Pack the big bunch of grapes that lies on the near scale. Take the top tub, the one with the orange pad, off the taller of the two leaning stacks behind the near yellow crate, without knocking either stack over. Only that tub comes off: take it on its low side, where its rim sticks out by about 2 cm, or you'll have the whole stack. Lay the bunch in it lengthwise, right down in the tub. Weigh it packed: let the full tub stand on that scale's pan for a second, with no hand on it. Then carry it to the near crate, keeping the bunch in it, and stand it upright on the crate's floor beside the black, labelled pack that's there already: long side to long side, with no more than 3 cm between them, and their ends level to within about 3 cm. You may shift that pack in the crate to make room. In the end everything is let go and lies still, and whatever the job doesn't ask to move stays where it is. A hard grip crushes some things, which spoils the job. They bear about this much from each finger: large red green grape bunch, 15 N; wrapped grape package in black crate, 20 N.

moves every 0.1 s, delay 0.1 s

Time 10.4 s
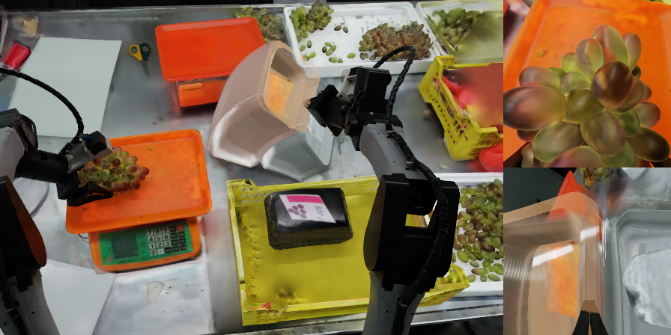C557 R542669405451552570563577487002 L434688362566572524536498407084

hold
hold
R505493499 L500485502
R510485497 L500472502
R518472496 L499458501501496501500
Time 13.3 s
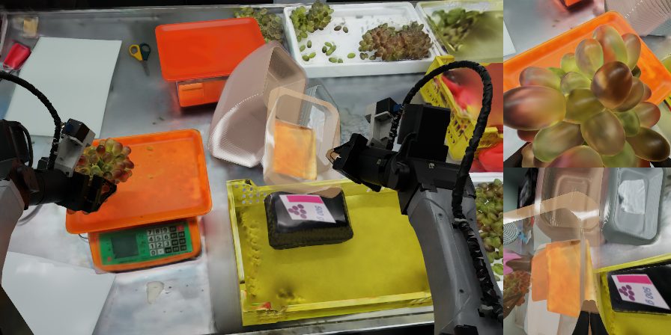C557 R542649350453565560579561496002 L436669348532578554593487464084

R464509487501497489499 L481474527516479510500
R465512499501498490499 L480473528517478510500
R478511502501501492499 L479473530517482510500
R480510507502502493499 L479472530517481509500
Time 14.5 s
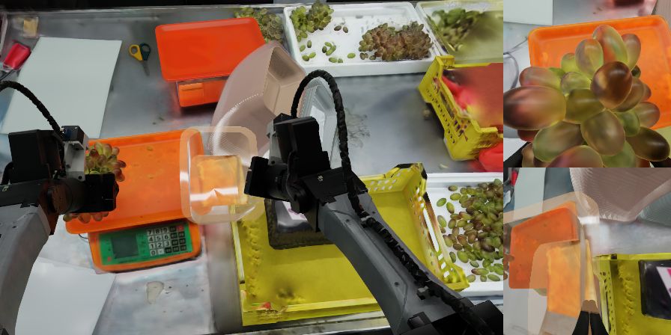C557 R507662349458575551590543509002 L436669345503582557600492505084

R475499520506502496499 L477465529519478511500
R467502523506501495499 L478465528519477511500
R473501517505501496499 L479466529519480510500
R475502519504501497499 L478467529519484509500
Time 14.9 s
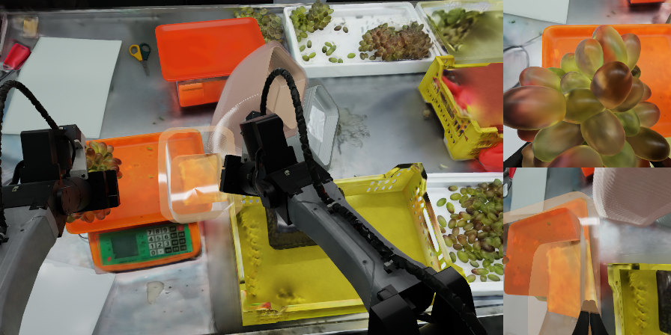C557 R496666352460576551591539513002 L436668344495582557598495517084

R474501521505502497499 L477467529519487509500
R467503525505501497499 L478467529519490510500
R473502518504501498499 L480467529519491510500
R474503518504501498499 L481467529519492510500
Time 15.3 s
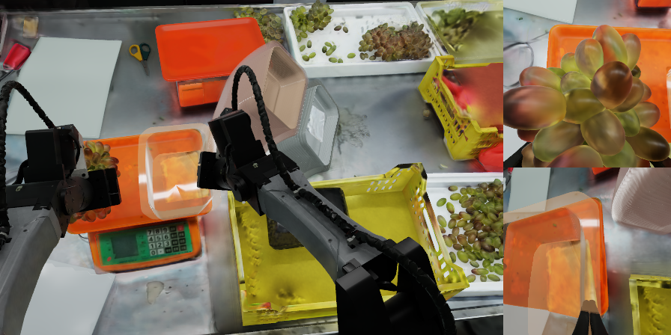C557 R486669357461577550592536516002 L435668344491582556597496522084

R475502521504501498499 L482468529519493509500
R470503523504501498499 L485470529518494508500
R474504518503500498499 L487472527517496507500
R482509513503501498499 L491476524515497505500
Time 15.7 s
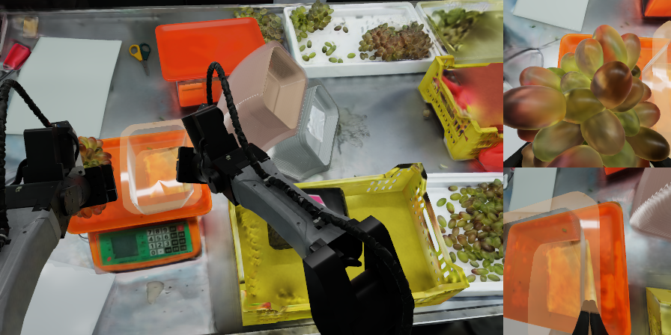C557 R477672361461577551592535518002 L432665346484579559597500526084

R490509511503502498499 L494479521513498503500
R492509510503502498499 L496481518511499502500
R492507511503502499499 L498485515509500501500
R493502510504502500499 L499487512507501501500
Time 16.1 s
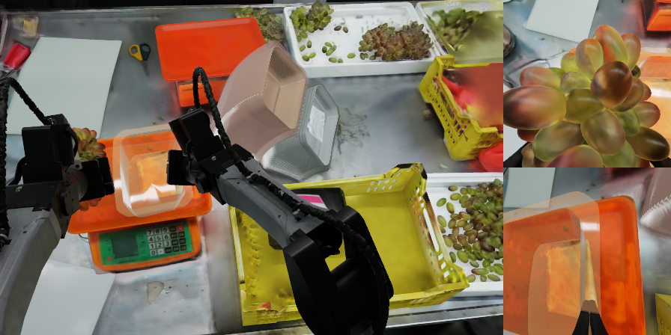C557 R474677362462578549592533519002 L430662349481574564596501528084

R495500509504502500499 L500490509506501500500
R497500508504502500499 L500493507504501500500
R498502507504503500499 L501495504
R499505506503503500499 L501498502
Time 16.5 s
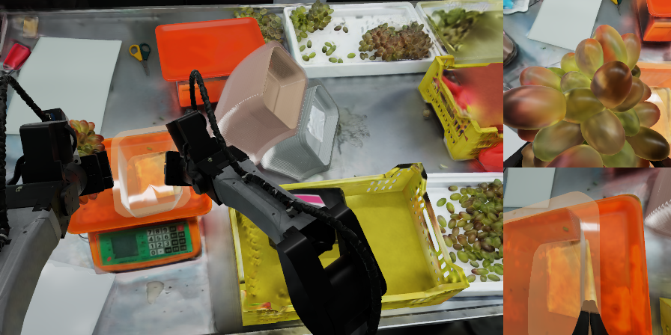C557 R473678363461577550592534519002 L430660351480571567596500528084

R500507505503502500499
R501509503
R502509501501502499523
R502508501501502498523
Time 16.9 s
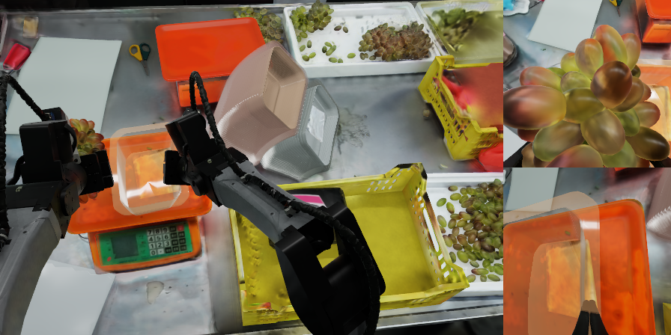C557 R472679364461576552592534520007 L430660351481571568596500528084

R502507501501502498517
R502507501
R502507500
R502507500
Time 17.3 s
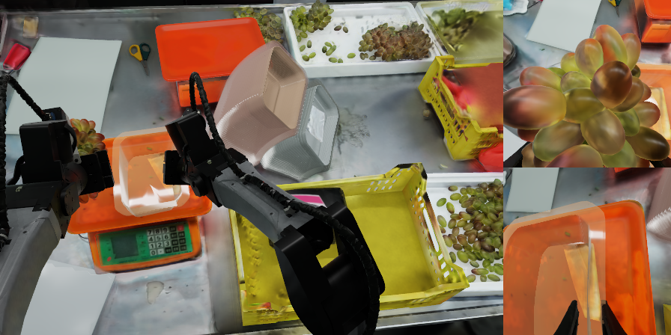C557 R472679365461576553592534519024 L430660351481571568596499527084

R502506500
R502503500
hold
hold
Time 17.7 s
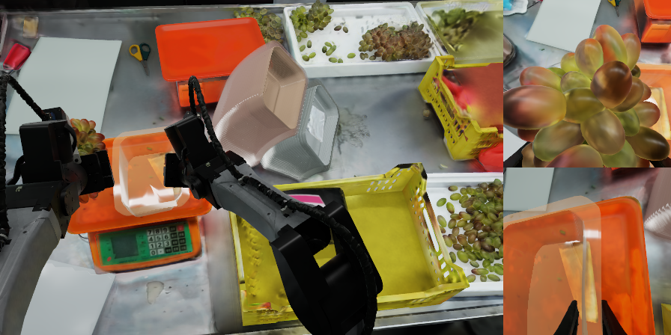C557 R473681365463576553593532518024 L430660351481571568596499527083

R500498500
R500498500
hold
R500498500
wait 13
R504487493
R509475486
R516464480 L510501503
R520454477500501500500 L520501507499499500500
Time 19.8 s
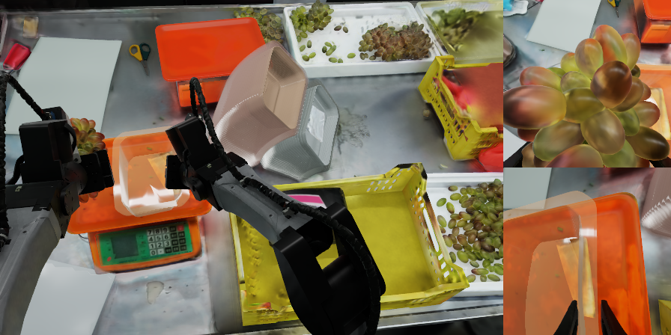C557 R475678362464577552593532518024 L430660352481571568596500527083

R520456480 L525502510
R526465481498502497500 L529505512498497500500
R533476480496502493500 L528512513497495500500
R541480480495503491500 L527517512495493500500
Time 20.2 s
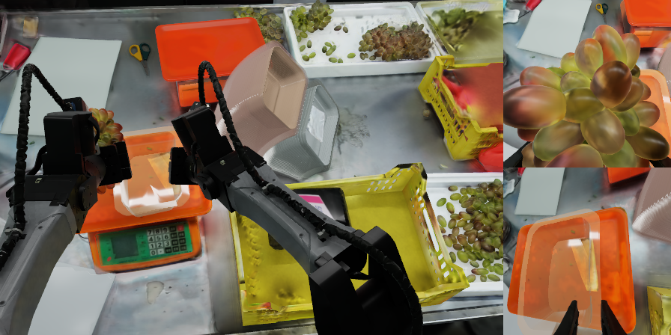C557 R479664357463576554593533518024 L441656356483569571597499524083

R546478482496504490500 L527519511495493500500
R548475483497504489500 L526517510495493500500
R548474482497504488500 L525516510496492501500
R535482487498502490500 L514514506496493502500
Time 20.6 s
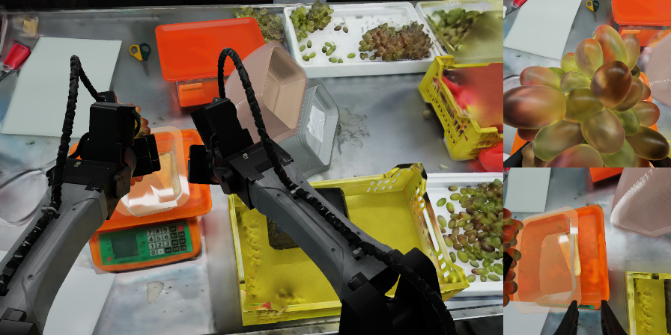C557 R491658353471580553596526513024 L453658361484570569597498524083

R534479488498502491500 L508521504496493502500
R536474488499502491500 L504528502495493502500
R542468487499503490500 L506534504494493502500
R534470490501503492500 L503529504495493503500
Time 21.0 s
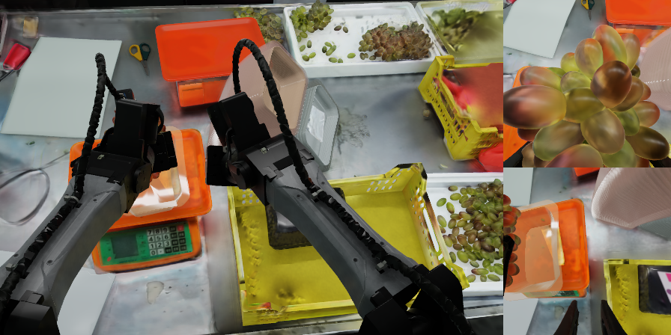C557 R500654350478584550598519510024 L457662363483572567596498526083

R534470488501502492500 L502528503497495502500
R537473486499502491500 L497525502498495502500
R543471484498503490500 L494528502499495502500
R535475488499502492500 L493530500497495503500
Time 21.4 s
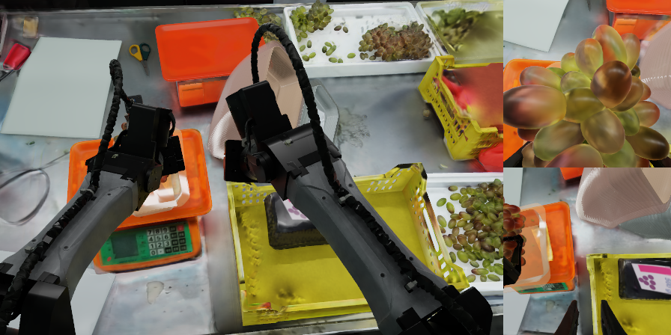C557 R509647348484585551599514508024 L460665365484572567596497526083

R534474486499502491500 L492537496495495503500
R536474484499502491500 L491541493494495503500
R542471483498503490500 L491543493494495503500
R544469482499503490500 L492543493494496503500
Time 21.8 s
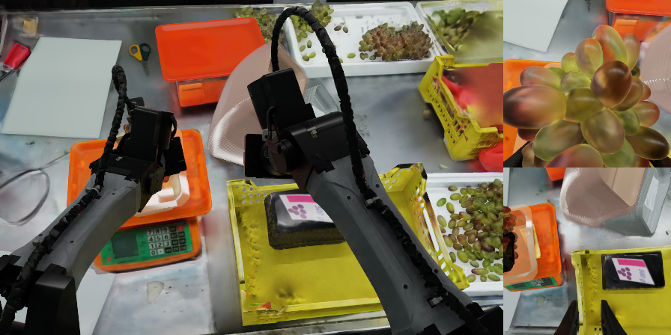C557 R518641345491586550600508505024 L460670365484573567596497527083

R542469481499502490500 L492542494494496503500
R530479484498501492500 L492540493495496503500
R519488487498500494500 L492540493495496503500
R511494491498500495500 L493535492495496503500
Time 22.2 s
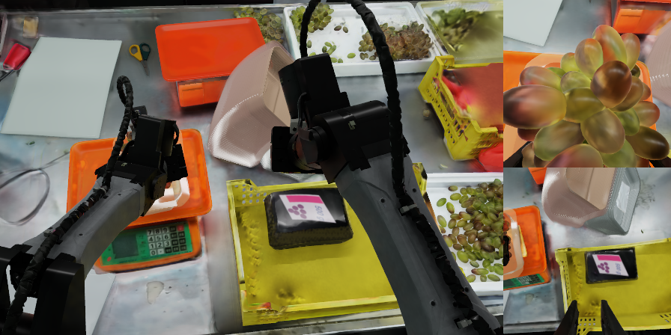C557 R527634343497586550600502503024 L460675365484573566596497527083

R508495493499500496500 L492530492495496503500
R508494495500500497500 L492525492495496503514
R507494496 L492523492495496503508
R505494497 L492524491495496503500
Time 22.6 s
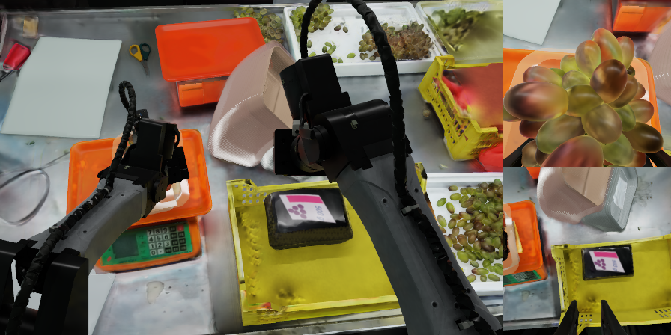C557 R528634342498587549600500503024 L460675368483571569596496528092

R504494498 L492531484491497503500
R503495499 L492536479487498503500
R502497499 L493536479487499503500
L497522476488499503500
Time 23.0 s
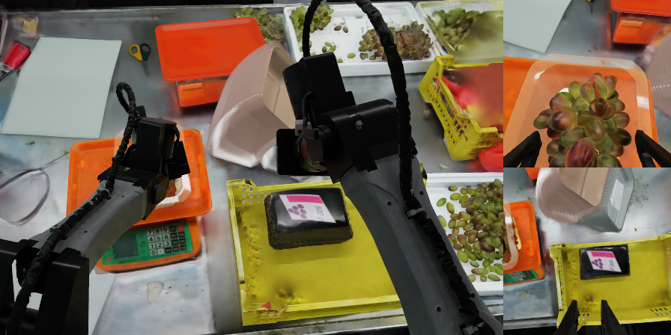C557 R529633341499587550600499503024 L459677367481570569595496530092

L500506474490500502500
L501488476491500501500
L501476476491500500500
L501468480493499500500
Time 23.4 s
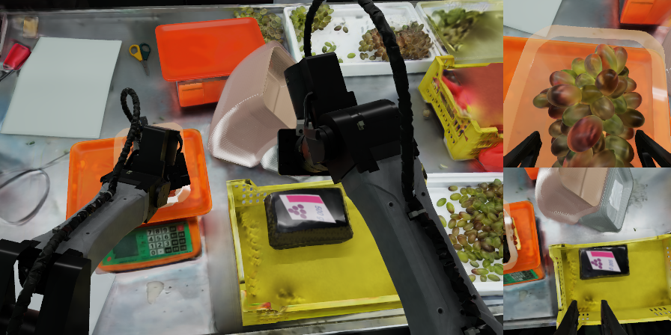C557 R529633341499587550600499503024 L459679362480576562595500530092

L501468486495499499500
L502472488496500499500
L503476488496501499500
L503478489496501499500
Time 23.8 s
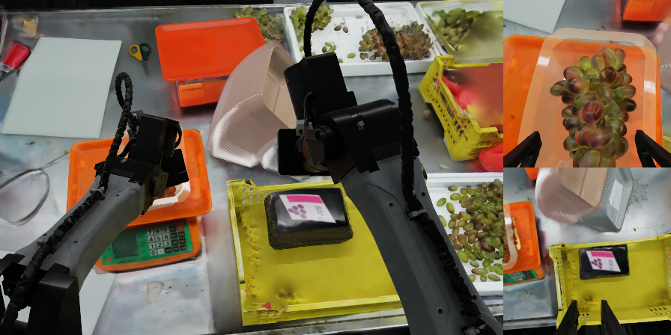C557 R529633341499587550600499503024 L459673358479579557595501532092

L504477491498501498500
L505476492498502498500
L506477492499502498500
L506476493499502497500
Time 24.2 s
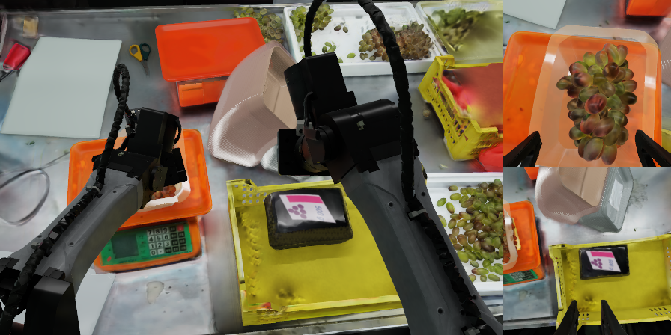C557 R529633341499587550600499503024 L459670357479581554595503532092

L506478493499502497500
L506480495500502497500
L506483496501502497500
L506485496501502497500
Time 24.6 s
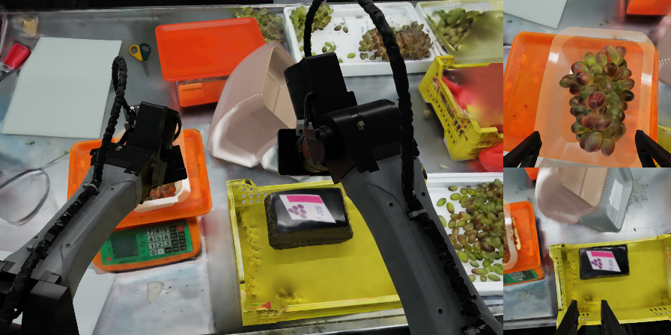C557 R529633341499587550600499503024 L459668356479582553594503533092

L506485497501502497500
L506485497502502497500
L506484498502502497500
L506485499502502497500
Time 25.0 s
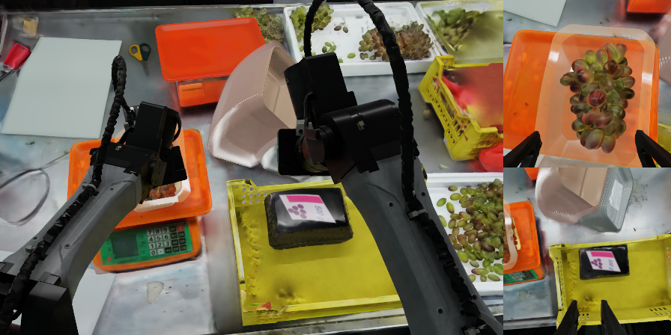C557 R529633341499587550600499503024 L459667355480582553595503532092

L504490500
L502498499
L501503498
L500504499
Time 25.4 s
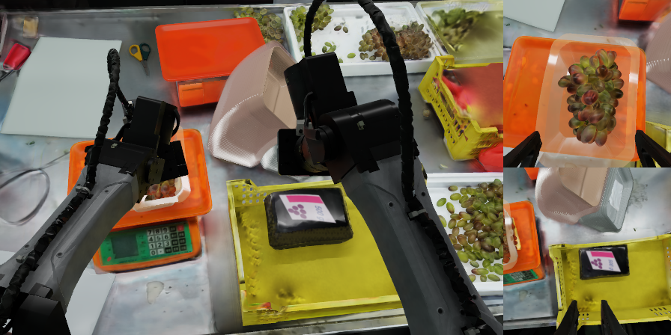C557 R529633341499587550600499503024 L460664356482582555595500531092

L500503499
L499503500
L499503500
L499503500
L500503500
L499503500
L499503500
L499503500
L500503500
L499502500
L500503500
L500502500
L499502500
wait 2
L489502497496503495478
L478503493492505489478
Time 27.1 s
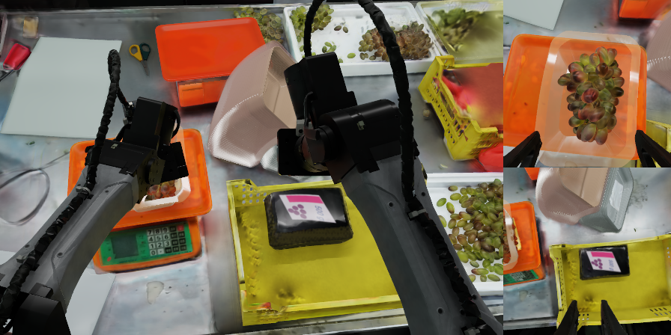C557 R529633341499587550600499503024 L461664355483582554595499530082

L469503488489508483464
L467501484487510481475
L484496486491511484487
L493494489493512485477
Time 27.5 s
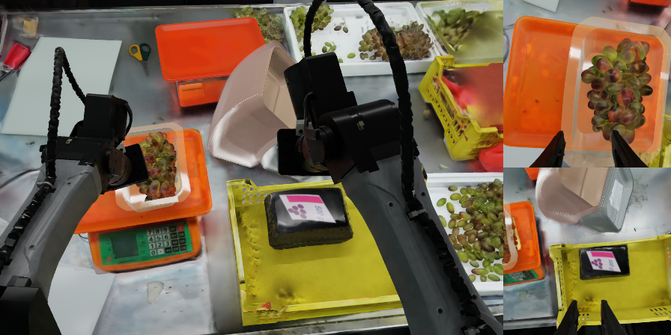C557 R529633341499587550600499503024 L447668352497590544595488530046

L497495493494512485477
L494497495494511486488
L493500496494508489500
L500504497496507492500
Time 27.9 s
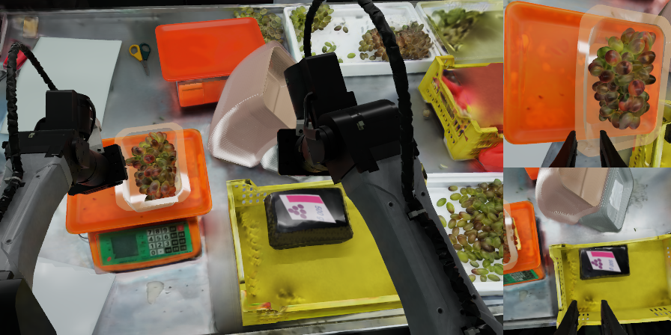C557 R529633341499587550600499503024 L443667350511591540595478524024

L506504499497506494500
L507504502499505496500
L505505503499503497500
L504506504500502497500
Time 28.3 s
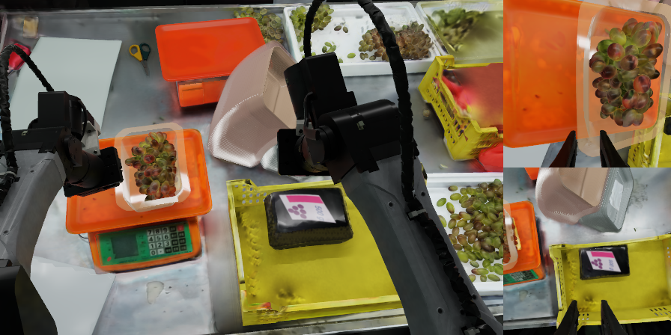C557 R529633341499587550600499503024 L444670350515592537595476521024

L504506505500502498500
L504506505
L503506503
L502504501
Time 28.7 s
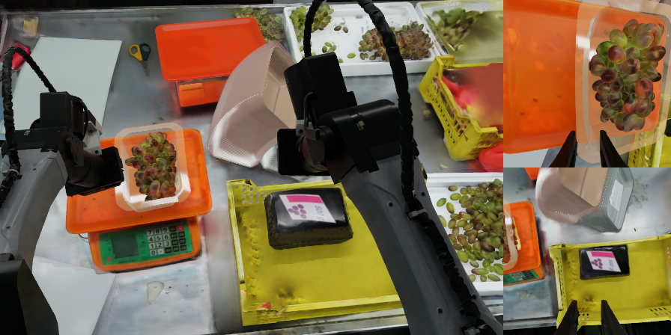C557 R529633341499587550600499503024 L444671351515591537595475521024

L502502500
L502502500
L502502500
L502502499
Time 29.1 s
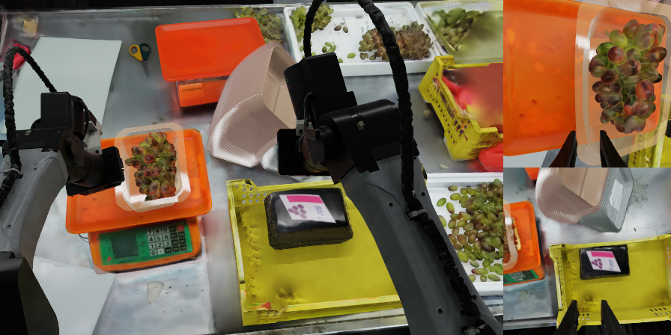C557 R529633341499587550600499503024 L445671351516591538595475521024

L502502499
hold
hold
hold
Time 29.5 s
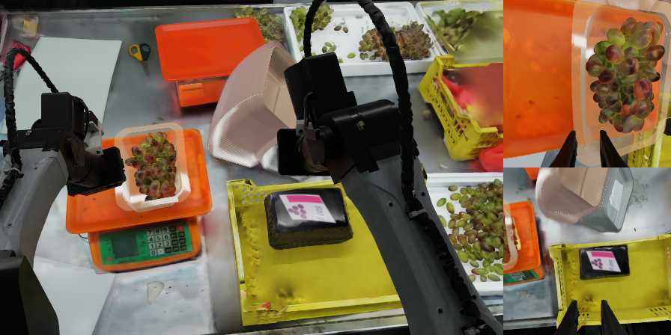C557 R529633341499587550600499503024 L445671351517591537594474520024

hold
R510500497 L502504503
R520500493 L504507507
R533498488 L504508508
R539492485 L504506509
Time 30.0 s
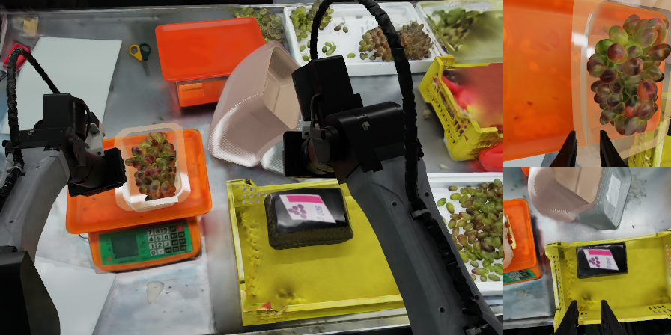C557 R533635340500588548600499501024 L445673352518592536594474520024

R536490485504497500500 L504502509
R535491485503496500500 L503501508
R534495485502495500500 L502502508
R534496487502495500500 L502504507
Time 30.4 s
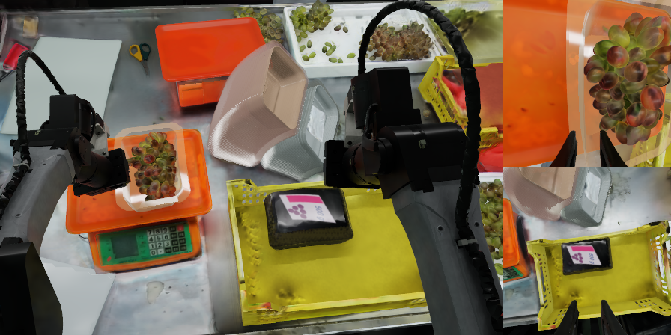C557 R549633336501587550600500498024 L446675354518592536595474519024

R534497486502495499500 L502505506
R533495486502494499500 L502506505
R532494486502494500500 L502505505
R533495486502494500500 L502506505
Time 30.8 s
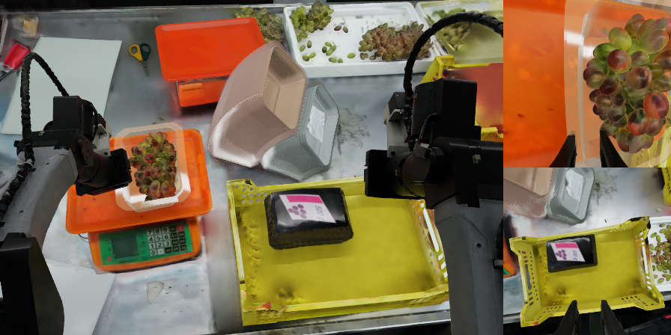C557 R563632332502586551600499497024 L447677354518591536595474519024

R532497484501493500500 L502506505
R530498483501493500500 L502506505
R527498483500493500500 L502505505
R522497484500493501500 L502505505
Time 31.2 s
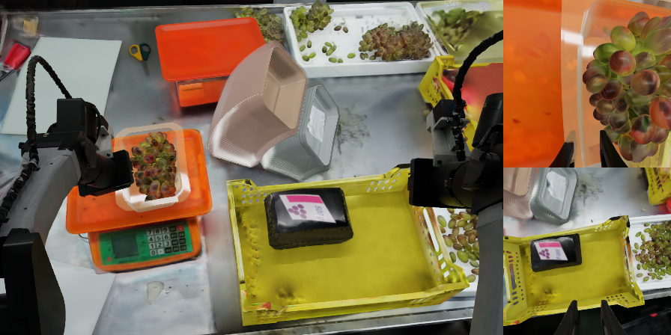C557 R577632328503585552600499496024 L447680355518591536595474519024

R517497487500493501500 L501504505
R513496491500493501500 L501504504
R509496495501493501500 L501503504
R507497496501494502500 L501503504
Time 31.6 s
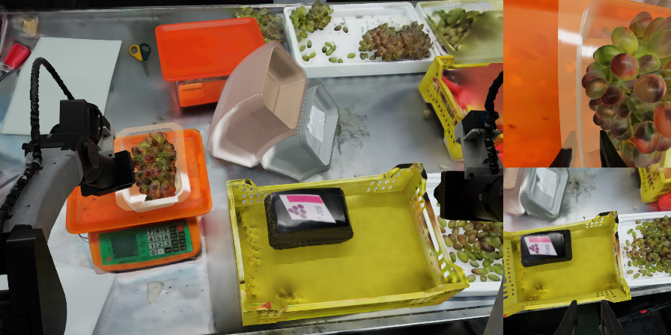C557 R585631325502585552600499498024 L447681356519591536595473519024

R506498496500495502500 L501503504
R504497497500496502500 L501503503
R504497498500496502500 L501503503
R503497498500496502500 L501503503
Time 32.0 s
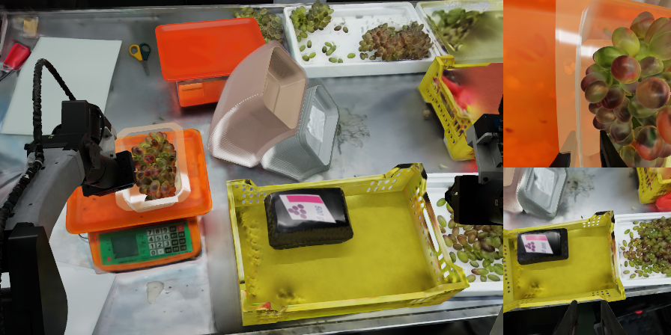C557 R588631324501585553600499500024 L448682357519591536595473519024

R504497498500497502500 L500503503
R502497498500497502500 L500503503
R500497499500497502500 L500502502
R498497500500497502500 L500501502
